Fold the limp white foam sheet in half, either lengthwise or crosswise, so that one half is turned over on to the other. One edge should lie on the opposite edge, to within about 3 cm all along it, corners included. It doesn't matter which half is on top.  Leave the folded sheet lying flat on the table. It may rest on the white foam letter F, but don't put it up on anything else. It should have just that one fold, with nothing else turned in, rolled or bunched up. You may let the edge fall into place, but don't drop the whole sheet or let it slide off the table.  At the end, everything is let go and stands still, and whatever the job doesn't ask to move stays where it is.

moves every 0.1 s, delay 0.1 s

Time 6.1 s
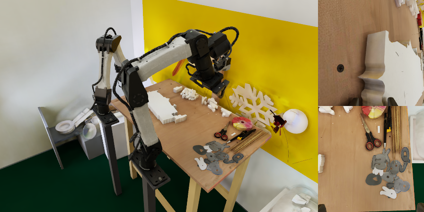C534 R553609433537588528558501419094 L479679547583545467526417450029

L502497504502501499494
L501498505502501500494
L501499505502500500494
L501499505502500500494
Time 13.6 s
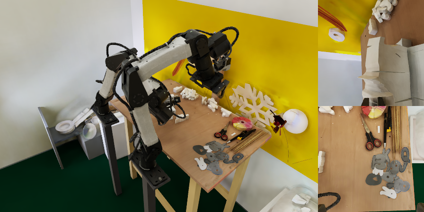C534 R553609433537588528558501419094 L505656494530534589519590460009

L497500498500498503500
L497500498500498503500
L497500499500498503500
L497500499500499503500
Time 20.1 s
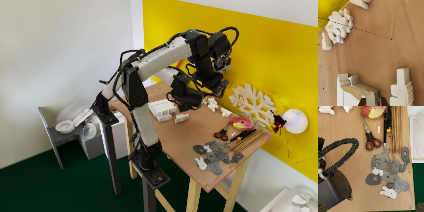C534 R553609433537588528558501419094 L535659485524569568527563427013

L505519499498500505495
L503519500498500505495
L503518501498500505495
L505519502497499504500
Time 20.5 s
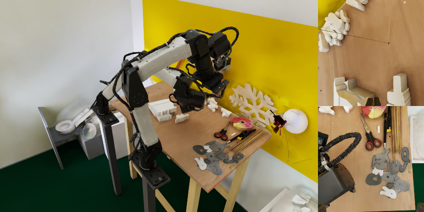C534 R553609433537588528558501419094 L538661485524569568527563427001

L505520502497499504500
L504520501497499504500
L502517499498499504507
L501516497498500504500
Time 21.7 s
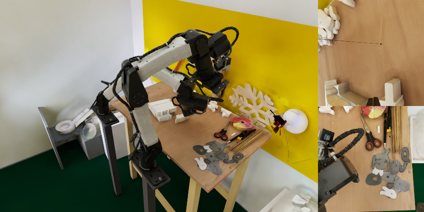C534 R553609433537588528558501419094 L539667486520572567526562426000

L499497501
L499497501
L499497501
L499497501
L499498501
L499498501
L499498501
L499498501
L500500507
L501502514
L508509516
L515515514
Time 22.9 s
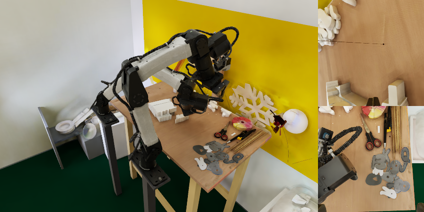C534 R553609433537588528558501419094 L539668488518572567525563426000

L519520508499501497500
L520529503499501497500
L516534499499501497500
L513534498499501497500
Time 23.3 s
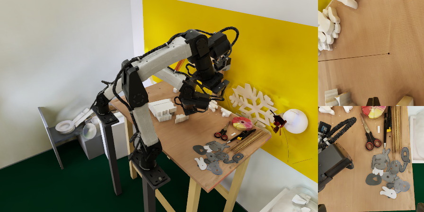C534 R553609433537588528558501419094 L542672493517572567525563426000

L508526496499501497500
L502523496
L496521495
L493518493
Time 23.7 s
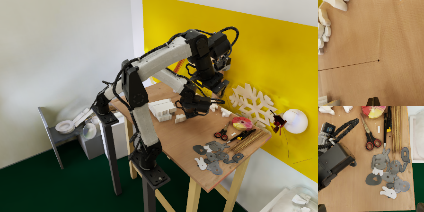C534 R553609433537588528558501419094 L543677492519572567525562426000

L495513492
L497509492499500497500
L497506491499500496500
L496504490499500496500
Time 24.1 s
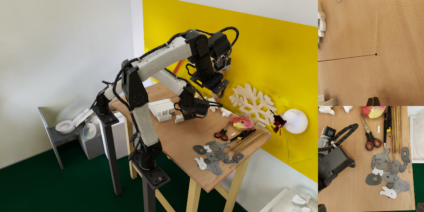C534 R553609433537588528558501419094 L541680493516572568523564427000

L495503488498500495500
L495502485497500495500
L497501485497500494500
L500500485496500494500
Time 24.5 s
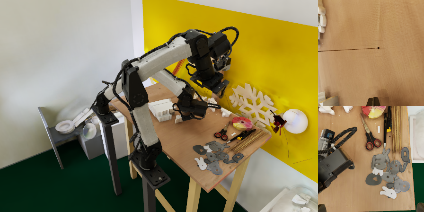C534 R553609433537588528558501419094 L539681494515571569523566428000

L501500486496500494500
L502500488497500494500
L502500488497500494500
L502499488497500494500
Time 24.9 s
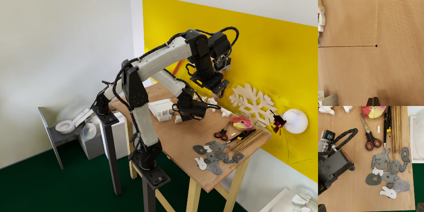C534 R553609433537588528558501419094 L538681493516571569523565428000

L502499489497500495500
L502500492497500497500
L501500496
hold
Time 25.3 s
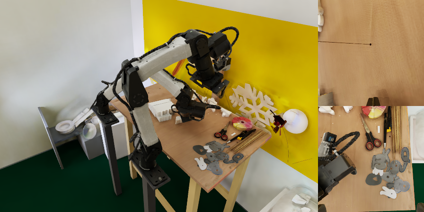C534 R553609433537588528558501419094 L539680490519571568526563427000

hold
hold
hold
hold
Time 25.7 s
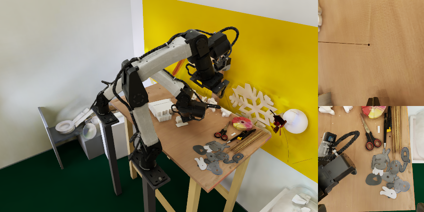C534 R553609433537588528558501419094 L539680490519572567526562426000

hold
L494495504502500504500
L488489506503500507500
L486471504502499506500
L486454502502498505500
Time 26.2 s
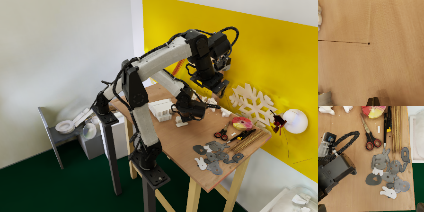C534 R553609433537588528558501419094 L538680490518572567525562426000

L485440495502498502500
L484433489503498499500
L478438481503500499500
L475446477503501499500
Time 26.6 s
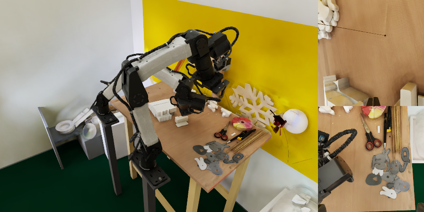C534 R553609433537588528558501419094 L535667487517573566527561425000

L479460483503501500500
L484469489503501500500
L490478499503500501500
L494482504504499501500
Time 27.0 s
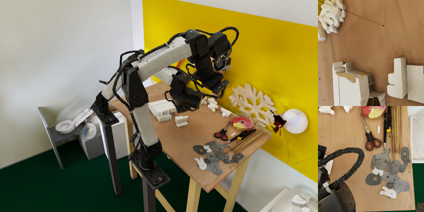C534 R553609433537588528558501419094 L531658479520574565526560424000

L497484505504500501500
L498485505504500500500
L498487505504500501500
L498487505504500501500
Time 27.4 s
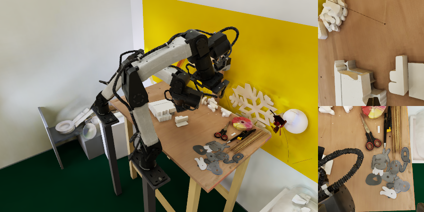C534 R553609433537588528558501419094 L530657479519574565527560424000

L498489505503501500500
L498494505503501500500
L499496504503501500500
L499497504503501500500
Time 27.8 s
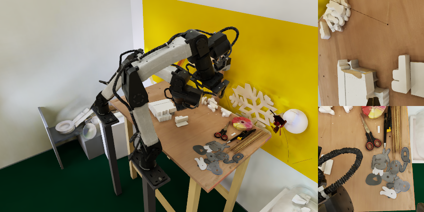C534 R553609433537588528558501419094 L529654479519573565527560425000

L499499503
L499499502
hold
hold
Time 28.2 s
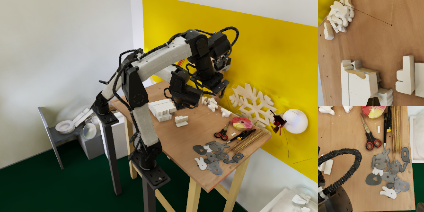C534 R553609433537588528558501419094 L529653480519572567527562426000

hold
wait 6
L506508490493499498500
L512515482486499495500
L515524475479498494500
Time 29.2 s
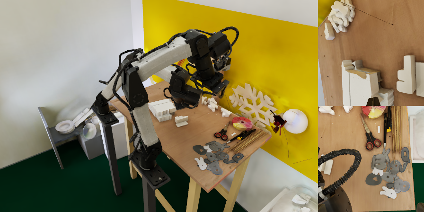C534 R553609433537588528558501419094 L529654480520572566526561426000

L516531471474498493500
L515534471472498493500
L516532471470498492500
L519530472469498491500
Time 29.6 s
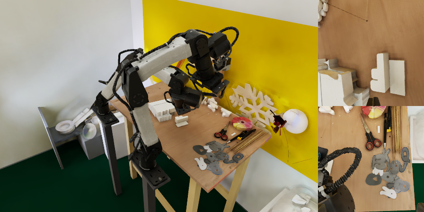C534 R553609433537588528558501419094 L530662473522582553529546416000

L521528474469498491500
L521526477469498491500
L521525478468498490500
L515523485473498492500
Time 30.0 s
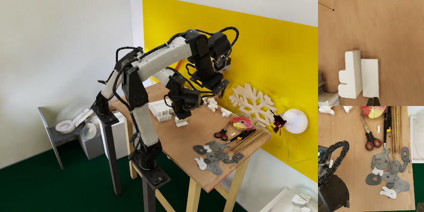C534 R553609433537588528558501419094 L531672469524591533533524409000

L512520492477498493500
L512514494482498494500
L511512494486499495500
L512509492490499496500
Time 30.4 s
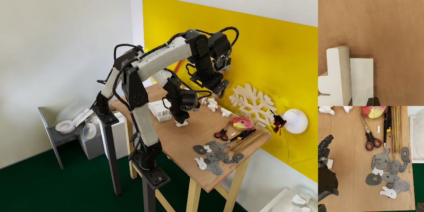C534 R553609433537588528558501419094 L530679470524595519536510407000

L510508492492500497500
L510506493493500497500
L508509494493500498500
L508511494494500498500
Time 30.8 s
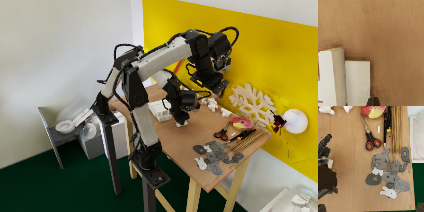C534 R553609433537588528558501419094 L530681469525595517537507407000

L509512494494500498500
L509512495494500498500
L508513495494500498500
L508514495494500499500
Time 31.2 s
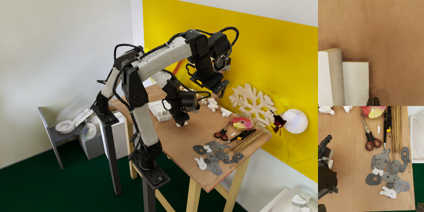C534 R553609433537588528558501419094 L530682469526595516537506407000

L508512495494500499500
L509510495495500499500
L508510495495500499500
L507510496495500499500
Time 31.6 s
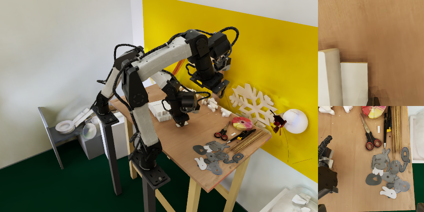C534 R553609433537588528558501419094 L530682469526595516537505407000

L507510496495500499500
L506510497496500500500
L503510498
L501509499
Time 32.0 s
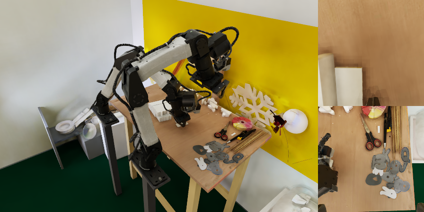C534 R553609433537588528558501419094 L532683468528595512537501407000

L500507499
L500504499
L500504499
L500504499
L500504499
L500504499
L500504499
L500504499
L500504499
L500504499
L500504499
L500503500
L499501501
L498501504
L497501506
L496500507
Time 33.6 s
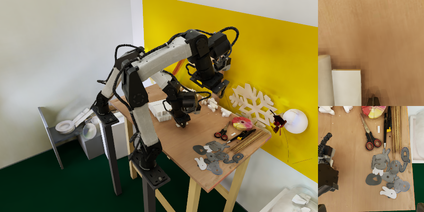C534 R553609433537588528558501419094 L532684468528595512536501407000

L495500509
L495499509
L494497510
L493495511
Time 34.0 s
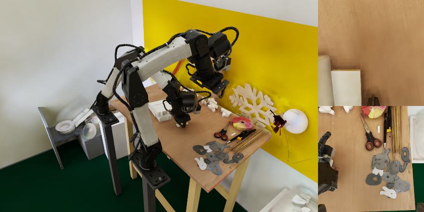C534 R553609433537588528558501419094 L532684468527596510536500407000

L493493512
L492491514
L491489515502498501500
L490487516503498501500
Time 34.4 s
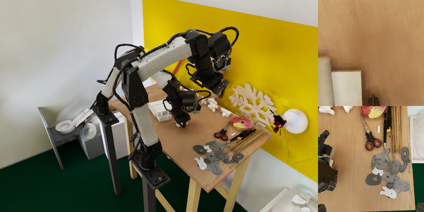C534 R553609433537588528558501419094 L532684468527596509535498407000

L489485516503498501500
L488484516503499501500
L488482516503499500500
L488481516
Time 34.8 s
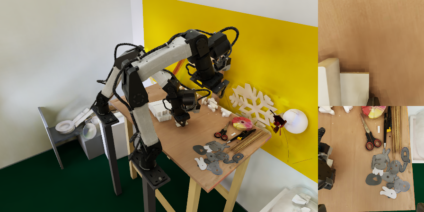C534 R553609433537588528558501419094 L532684471527596509536499407000

L488480515
L489479514
L491478513
L492477512
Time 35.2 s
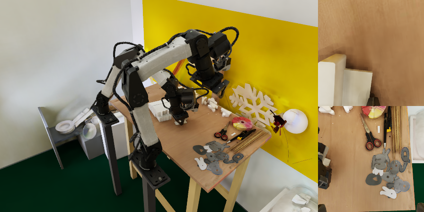C534 R553609433537588528558501419094 L530684473526596510537500407000

L492476511
L491476511
L492476510
L492476510
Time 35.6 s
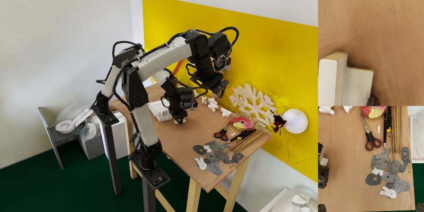C534 R553609433537588528558501419094 L529683476525596510537500407000

L493477510
L493477508
L495478506
L496478504
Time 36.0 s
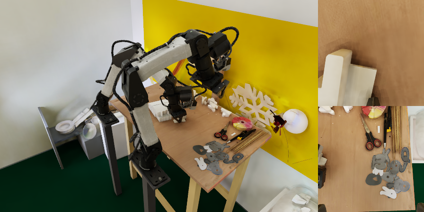C534 R553609433537588528558501419094 L528683478524596511537501407000

L496478504
L496478504
L496478504
L497480503
L497486503
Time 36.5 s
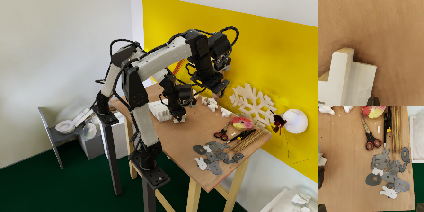C534 R553609433537588528558501419094 L528680478527596510537500407000

L496495503
L496501503
L498502503
hold
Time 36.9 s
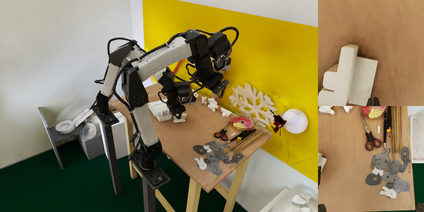C534 R553609433537588528558501419094 L527677478527596510537500407000

hold
hold
hold
hold
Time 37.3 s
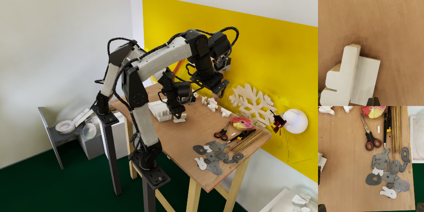C534 R553609433537588528558501419094 L527677478527596511537501407000

L497498501501500502500
L492495503502499504500
L489486506504498505500
L489475507506498504500
L493458504510497501514
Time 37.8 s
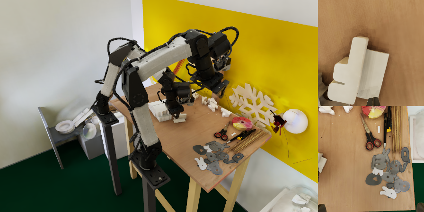C534 R553609433537588528558501419094 L523677480522597515537506407000

L495445500513497498512
L498441487514499495537
L497444473514502494530
L497459472511502495516
